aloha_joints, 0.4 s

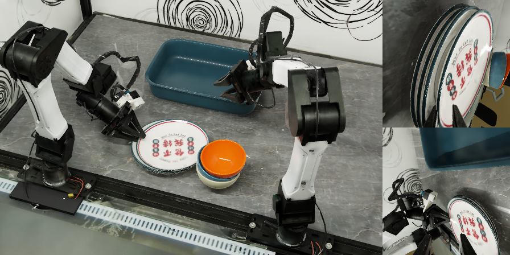R joints 24 87 57 -21 -42 51, 292 -49 173, 15 80 -58, -12 -57 -82, 30. L joints -6 84 24 -24 55 -9, 173 147 47, -2 -82 -57, -1 -57 82, 17. Camera -765 -302 1089, 68 22 -70, 31 -95 0
[-0.106, 1.464, 0.426, -0.411, 0.968, -0.152, 0.19, 0.421, 1.515, 0.986, -0.361, -0.737, 0.896, 0.34]

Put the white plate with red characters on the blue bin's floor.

[-0.109, 1.475, 0.428, -0.394, 0.963, -0.158, 0.18, 0.421, 1.515, 0.986, -0.361, -0.737, 0.896, 0.33]
